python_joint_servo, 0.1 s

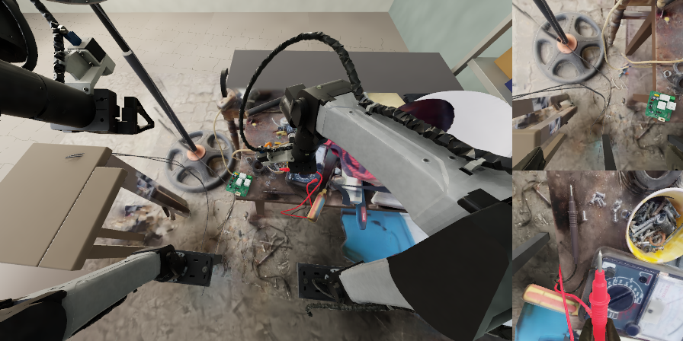R joints 24 101 83 -73 1 -67, 291 -103 133, 0 -2 -100, 100 2 0, 10. L joints 14 77 98 -83 7 11, 277 278 318, 48 0 -88, 2 -100 1, 93. Camera 66 -18 574, 43 7 -90, 9 -100 -3
right.servo_j([0.416, 1.754, 1.451, -1.274, 0.015, -1.166])
right.gripper.move(0.010)
left.servo_j([0.239, 1.343, 1.708, -1.448, 0.115, 0.184])
left.gripper.move(0.093)

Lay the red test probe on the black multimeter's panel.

right.servo_j([0.349, 1.865, 1.593, -1.318, 0.085, -1.328])
right.gripper.move(0.000)
